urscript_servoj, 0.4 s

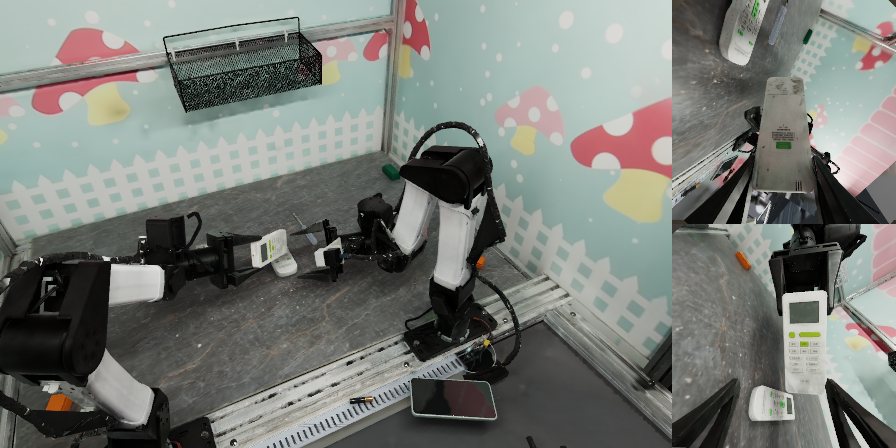R joints 22 96 14 73 -47 -63, 253 -66 112, 33 94 -12, 55 -9 83, 88. L joints -27 78 33 19 53 -94, 243 33 161, 13 -95 -28, 45 -19 87, 54. Camera -416 156 759, 71 -33 -63, -43 -90 -1
servoj([0.3870, 1.6710, 0.2435, 1.2673, -0.8265, -1.1053]) # right
rq_move(13) # right
servoj([-0.4706, 1.3668, 0.5840, 0.3282, 0.9220, -1.6370]) # left
rq_move(108) # left

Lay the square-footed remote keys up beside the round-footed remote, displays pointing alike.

servoj([0.3845, 1.6449, 0.2568, 1.3450, -0.8077, -1.1008]) # right
rq_move(11) # right
servoj([-0.4697, 1.3668, 0.5849, 0.3282, 0.9264, -1.6357]) # left
rq_move(218) # left
